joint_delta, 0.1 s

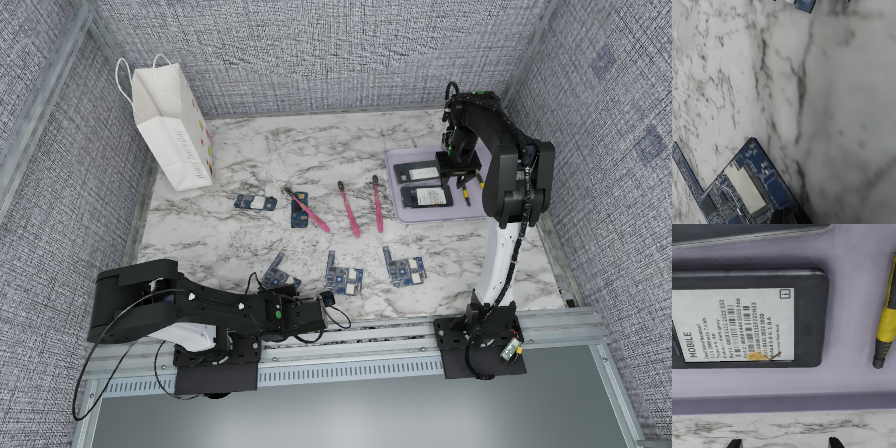R joints 0 121 103 -80 0 1, 373 -303 93, -15 -1 -99, -2 -100 1, 37. L joints -84 78 21 -24 -39 2, 124 137 16, 63 -5 -77, -77 -13 -62, 0. Camera -169 23 902, 48 -1 -88, -6 -100 -2

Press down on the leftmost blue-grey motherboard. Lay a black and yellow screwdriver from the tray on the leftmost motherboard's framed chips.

R436572638452507413501 L502501494497517500500
